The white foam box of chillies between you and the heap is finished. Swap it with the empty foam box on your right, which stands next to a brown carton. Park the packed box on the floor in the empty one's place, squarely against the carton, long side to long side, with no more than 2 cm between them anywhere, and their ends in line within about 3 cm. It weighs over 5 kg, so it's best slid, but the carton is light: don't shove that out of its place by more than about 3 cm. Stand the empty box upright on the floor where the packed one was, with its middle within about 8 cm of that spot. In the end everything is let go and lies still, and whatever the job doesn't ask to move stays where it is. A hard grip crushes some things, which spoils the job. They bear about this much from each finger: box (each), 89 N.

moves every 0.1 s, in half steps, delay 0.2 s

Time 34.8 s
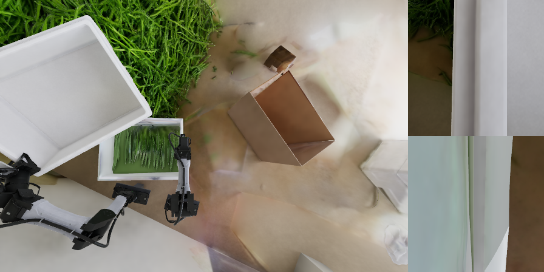C581 R492756255491599513600508505022 L329673247453550573584500554023

R663472464507526484490
R641472465507520485490
R654470466507526484490
R649472462507522484490
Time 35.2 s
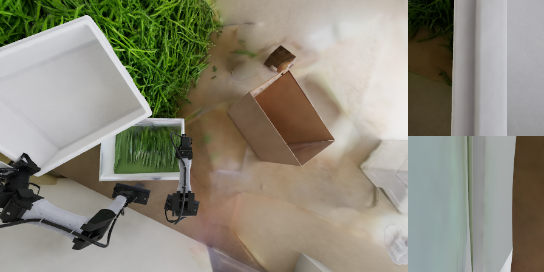C581 R494756255492599512600508505022 L329673247453550573584500554023

R662468464509526484490
R639468464508520486490
R644466469508522482490
R638466466509520484490
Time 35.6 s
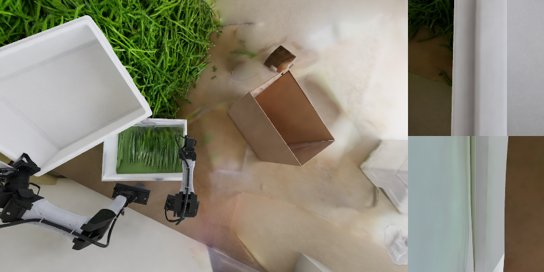C581 R499756254491599512600509503023 L329673247453550573584500554023

R639466464507520484490
R643460466508524482490
R637462464509522484490
R637460464507522484490
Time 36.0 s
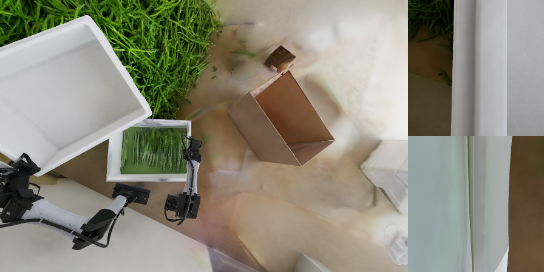C581 R507756252491599512600508503022 L329673247453550573584500554023

R632456466509524484490
R631460463509520484490
R630458465508520482490
R616454467509520484490
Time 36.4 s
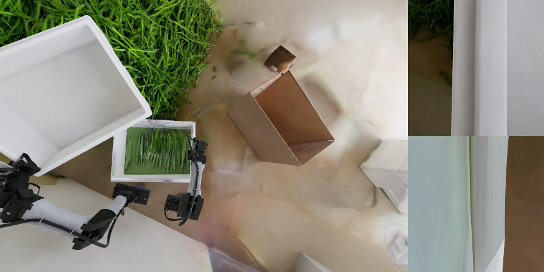C581 R514756250491599512600509501023 L329673247453550573584500554023

R624452464509522484490
R627454463509520484490
R628458466510520483490
R618460468510518483490
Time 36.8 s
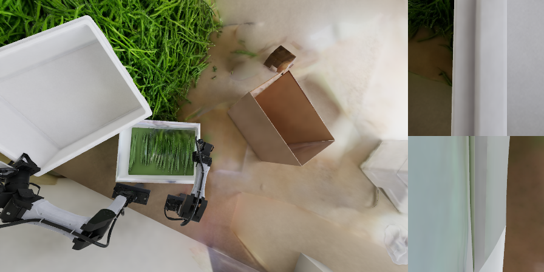C581 R522756247491599512600509500022 L329673247453550573584500554023

R605456471509518484490
R600456473509516484490
R602458474511516485490
R606462474510516483490
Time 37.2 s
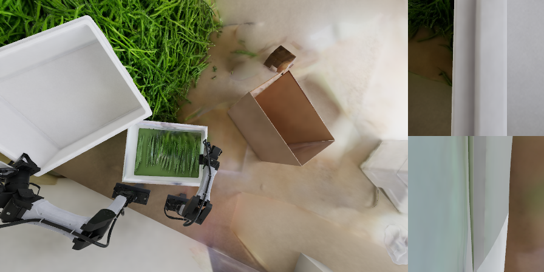C581 R532756243492599512600508497022 L329673247453550573584500554023

R625464467512520483490
R626466465512518483490
R629468462510518483490
R619474466509516484490
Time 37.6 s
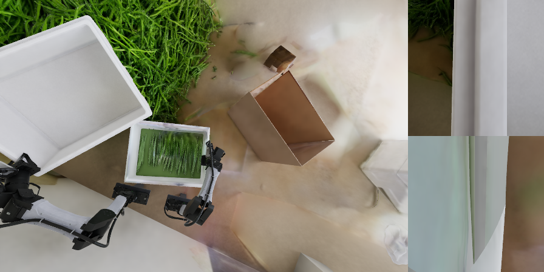C581 R536755241492599513600509496023 L329673247453550573584500554023

R608472470507516484490
R605472473507514484490
R607478472507516484490
R612478467506516483490
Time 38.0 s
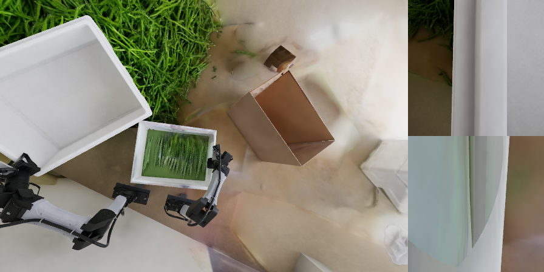C581 R545755237493599514599508493022 L329673247453550573584500554023

R615484464506516483490
R611482463505516485490
R611478463505516485490
R610480460503518484490
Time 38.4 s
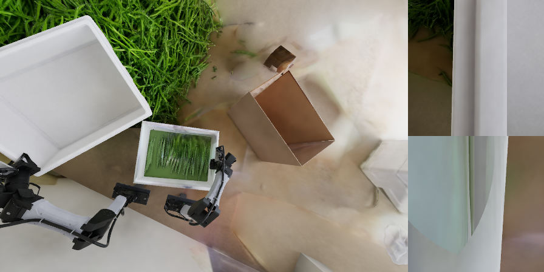C581 R550755236493599515599508493022 L329673247453550573584500554023

R597478461503518484490
R586474465503516484490
R578472468500516485490
R581474467500516485490
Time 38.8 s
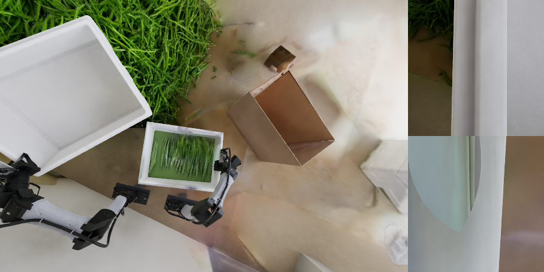C581 R557755234493598516599508492023 L329673247453550573584500554023

R584474466501516483490
R582478465501518483490
R579478466501518483490
R577474465500518485490
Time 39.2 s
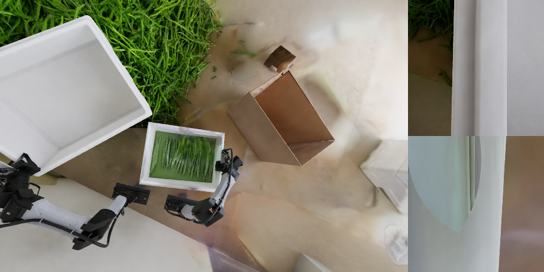C581 R559755233493598516599509492023 L329673247453550573584500554023

R577474467500516485490
R576476469501516483490
R571474469501518483490
R567474469501518483490
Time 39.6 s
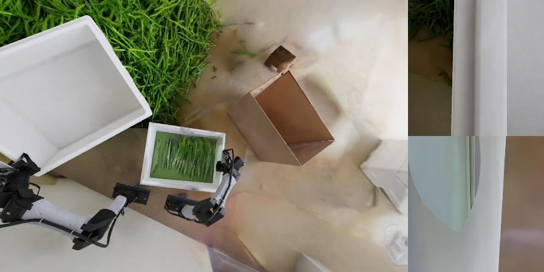C581 R560755233493598516599509492023 L329673247453550573584500554023

R500500500500500500490
hold
R505498498
R505498498
R505498498
R505498498
R505498498
R505498498
R505498498
R505498498
R505498498
R505498498
R509498495
R511498494503502499490
R518496490503504499490
R524494485503506499490
R537492477505510498490
R546492471505512498490
R561490462505516498490
R574488452507518499490
R587488443508522497490
R592490437508526497490
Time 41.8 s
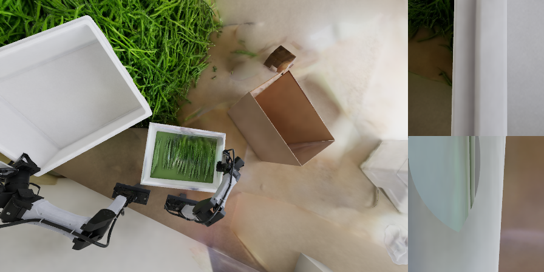C581 R561755232492598517599509492023 L329673247453550573584500554023

R594488433506528496490
R591490434506530496490
R605488424508536497490
R605486423508536497490
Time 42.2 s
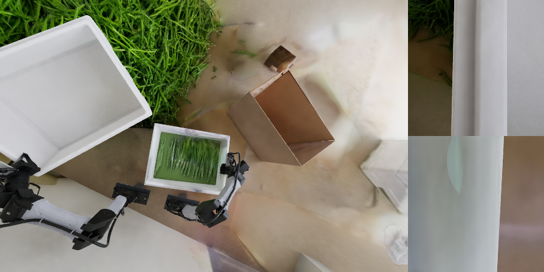C581 R567755229493598518599509490023 L329673247453550573584500554023

R609484420507538494490
R603490424505538494490
R593496430506536496490
R604494420508542497490
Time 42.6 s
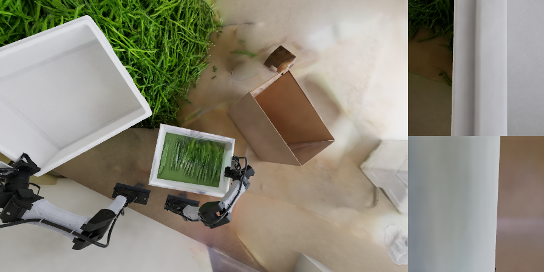C581 R575755224494598520599509486023 L329673247453550573584500554023

R609492420508538497490
R609488415507538494490
R604486416504538495490
R595490420504538495490
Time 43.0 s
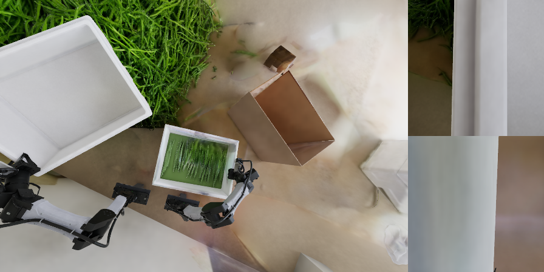C581 R582755220494597523598510484023 L329673247453550573584500554023

R597484412503540497490
R598484415505538498490
R600488409505540494490
R605486398505544494490
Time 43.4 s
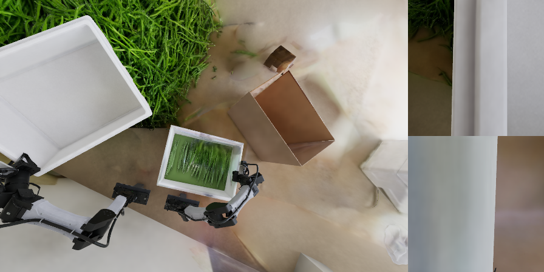C581 R589755217494597524598510482023 L329673247453550573584500554023

R606482401506540496490
R600478400505542494490
R602478401505542494490
R601476399504542491490
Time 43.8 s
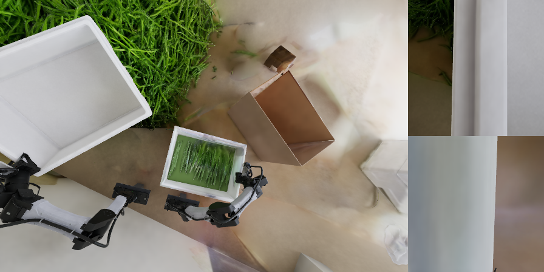C581 R594755214494597525597511481024 L329673247453550573584500554023

R593478406505540494490
R589480411505538494490
R585484414507538494490
R585484415507538494490
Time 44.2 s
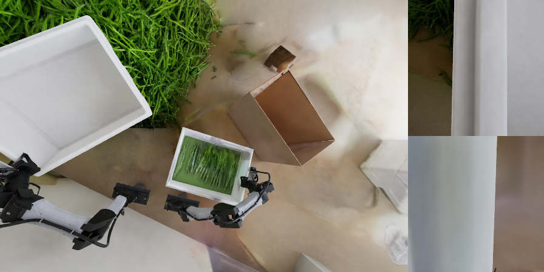C581 R604755207496596526597510476024 L329673247453550573584500554023

R580484416505536494490
R569482420504536495490
R573484417506538496490
R569486415504538495490
